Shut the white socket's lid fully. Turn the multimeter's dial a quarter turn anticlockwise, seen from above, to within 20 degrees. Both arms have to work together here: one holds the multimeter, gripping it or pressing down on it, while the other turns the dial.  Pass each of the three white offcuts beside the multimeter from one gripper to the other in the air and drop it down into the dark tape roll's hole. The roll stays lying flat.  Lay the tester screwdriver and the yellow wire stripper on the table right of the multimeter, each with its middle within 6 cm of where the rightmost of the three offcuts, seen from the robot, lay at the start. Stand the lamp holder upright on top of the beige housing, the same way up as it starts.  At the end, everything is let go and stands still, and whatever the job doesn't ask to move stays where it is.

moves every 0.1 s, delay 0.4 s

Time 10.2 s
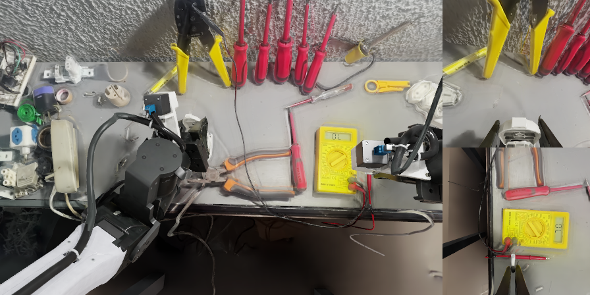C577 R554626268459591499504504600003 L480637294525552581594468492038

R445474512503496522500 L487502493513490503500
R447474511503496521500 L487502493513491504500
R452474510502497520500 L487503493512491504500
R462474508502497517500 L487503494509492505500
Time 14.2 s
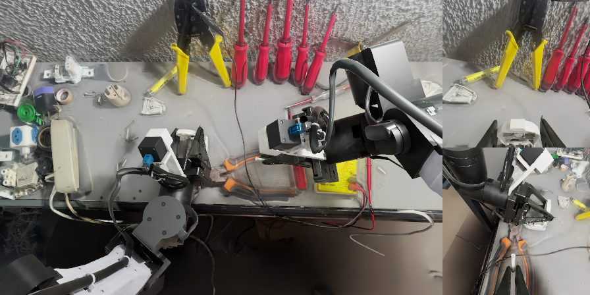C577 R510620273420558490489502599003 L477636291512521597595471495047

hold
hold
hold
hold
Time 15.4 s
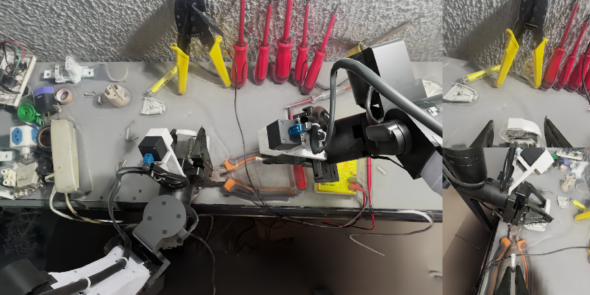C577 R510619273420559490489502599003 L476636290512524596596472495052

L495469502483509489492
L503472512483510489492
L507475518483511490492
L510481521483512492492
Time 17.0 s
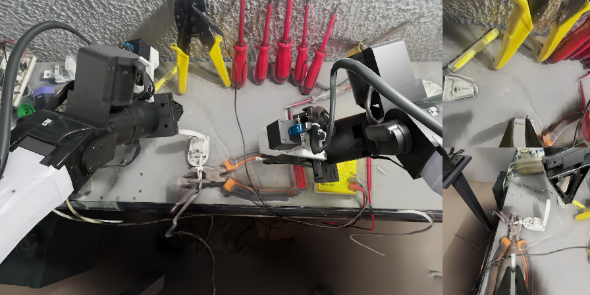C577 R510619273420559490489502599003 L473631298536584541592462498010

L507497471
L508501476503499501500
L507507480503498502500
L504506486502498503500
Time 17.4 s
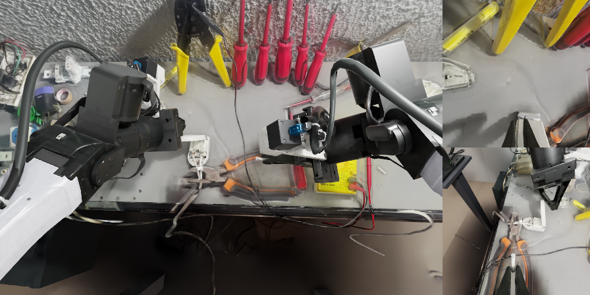C577 R510619273420559490489502599003 L473637292536585538592462497007

L502507490501498503500
L502506494502498503500
L502505494502498503500
L501507494501498503500
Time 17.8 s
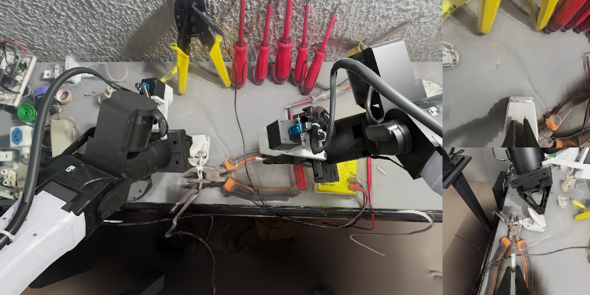C577 R510619273420559490489502599003 L477639285537584540592462494007

L500509496
L499510497
L499512496
L499515494498499503500
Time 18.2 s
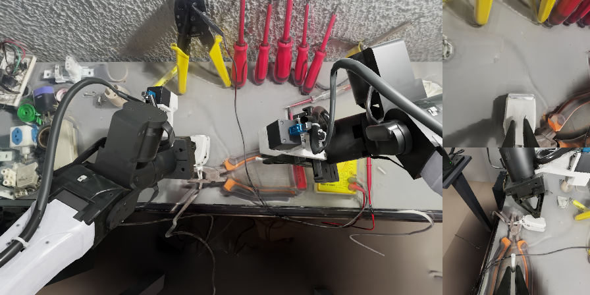C577 R510619273420559490489502599003 L478641283535584542593464494007

L499517494498500503500
L498517493497500503500
L498515493497499503500
L498512494498499502500
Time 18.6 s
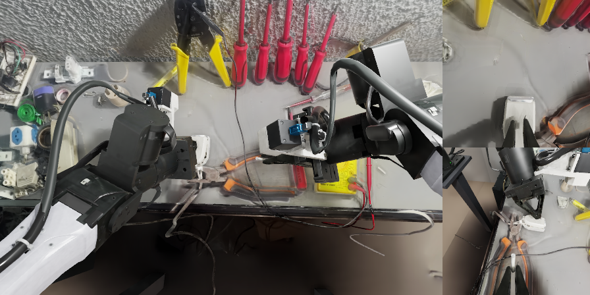C577 R510619273420559490489502599003 L478641284535583544593464494007

L498512494498499502500
L498512494497500502500
L498511494497500503500
L499509495498500502500
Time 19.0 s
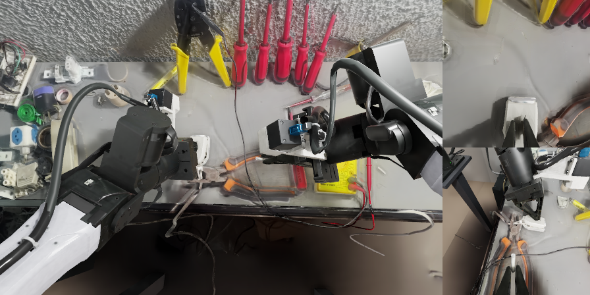C577 R510619273420559490489502599003 L478642284535583544593464494007

L499508495
L499508495
L498508495
L498507496
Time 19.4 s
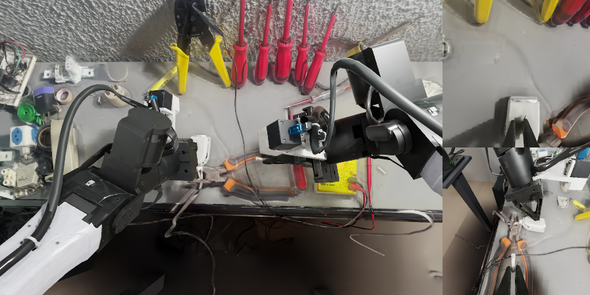C577 R510619273420559490489502599003 L478643284534583544593464494007

L498507496
L498507496
L498506496
L498506496
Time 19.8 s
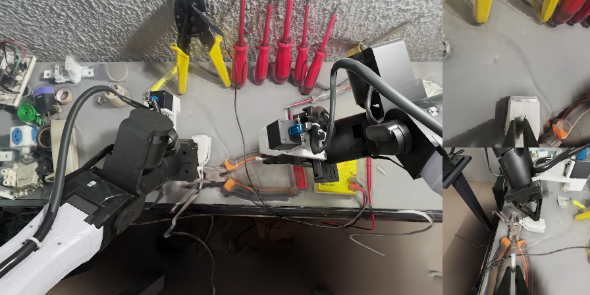C577 R510619273420559490489502599003 L478643284534583544593465494007

L498506496
L499506496
L499505497
L499505496
L499505497
L499505497
L499505497
L499505497
L499505497
L499505497
L499505497
L499505497
L499498498500500500500
L500491500501500499500
L501476502505500497500
L502461504509500495500
L502460504509500495500
L500454506513506494500
L498446509518513492500
L495439510523519490500
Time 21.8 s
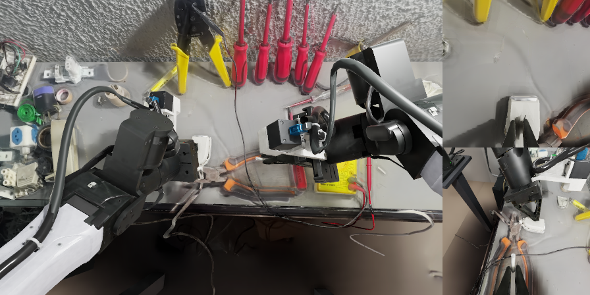C577 R510619273420559490489502599003 L478643283534583544593465494007

L493435512525522489500
L496437509525524490500
L500439506526526491500
R494501500 L509441502527527491500
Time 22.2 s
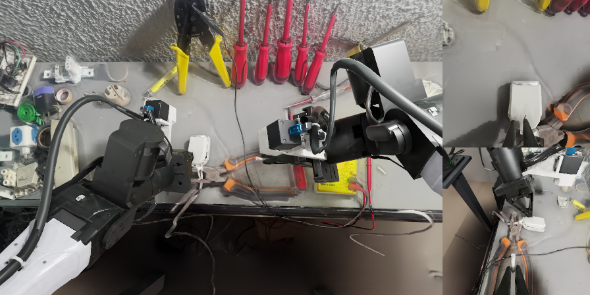C577 R510619273420559490489502599003 L476641279537582544593464488007

R488503499 L514444498527527491500
R482504498 L520446495527527491506
R479506496 L522447494527526490506
R480508496 L523448493527525490506
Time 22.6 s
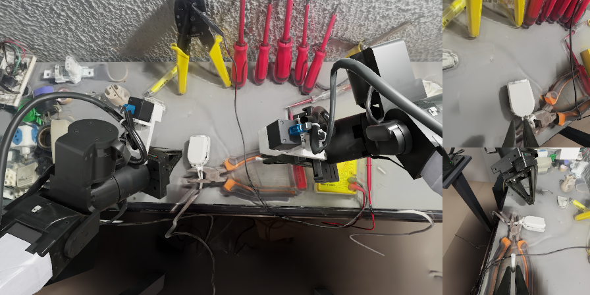C577 R510619273420559490489502599003 L473634279552573545585461466007

R482511496497502499500 L524448491527525490500
R482513496496502499500 L524449491527525490505
R482515493495502498500 L524451492527526490500
R489517492494501497500 L525455494527526490500
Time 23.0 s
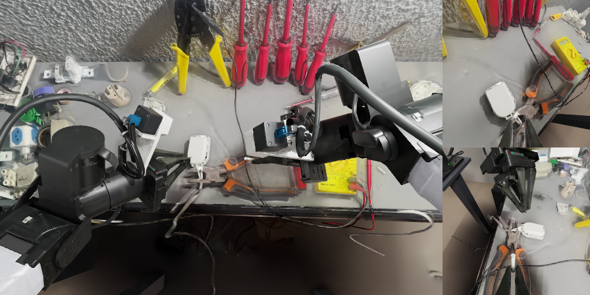C577 R505619273419558491488499599003 L478629275567562541571463441013

R495518493494501497500 L525461496527527491500
R500518496494502497500 L523469499524525491500
R501518496495502497500 L521470503523523492500
R501517496495501497500 L520464506523520491500
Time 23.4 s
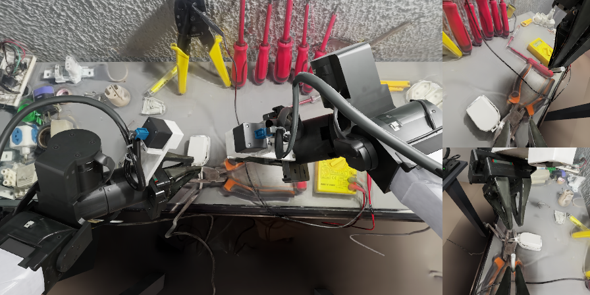C577 R499617273418557492488496599003 L483624272578551535555469422018

R501517496495501497500 L516459510522515491500
R500515496496500498500 L515459510521514491500
R500514496496500498500 L515461511521514491500
R499511498497500499500 L516463511521515491500
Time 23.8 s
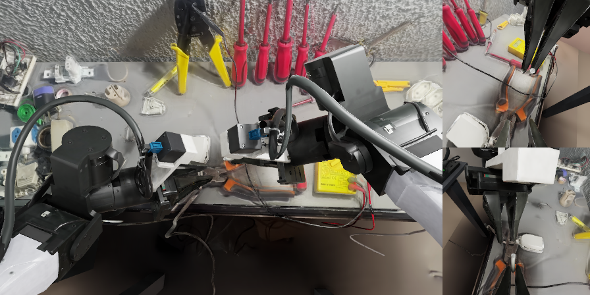C577 R498618272418557492489497599003 L488626269586546524538475411018

R499508499 L516463511521515491500
R500505499 L513462510519511492500
L510461510517508493500
L508462510515506493500
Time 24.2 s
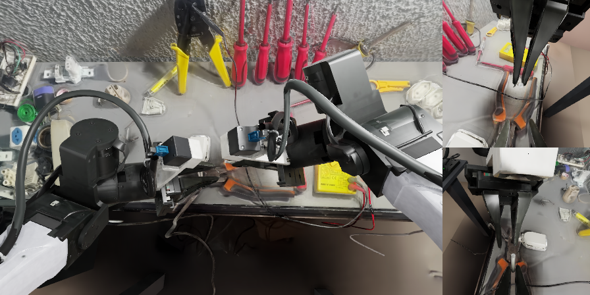C577 R499620272419558491489500599003 L491626269590541516525482405018

L507462511514505493500
L507463511513504494500
L507463512513504494500
L505469509511503495500
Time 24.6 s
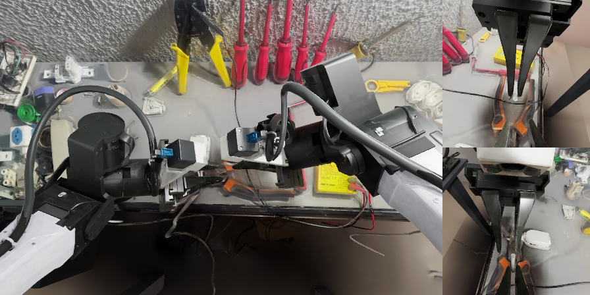C577 R499622271420559490490502599003 L493626269592538511517487402018

L503477505508502496500
L501483502506501498500
L500487502504500498500
L500492502
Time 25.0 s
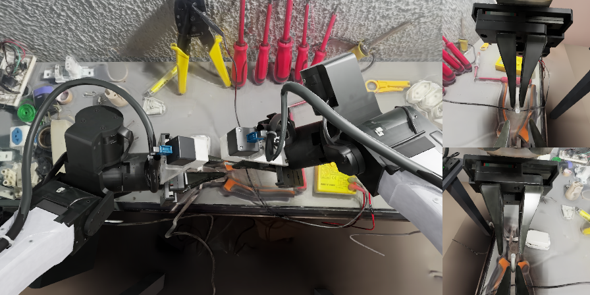C577 R499622271420559491490502599003 L494622271593535510514492401018

L500498501
hold
hold
hold
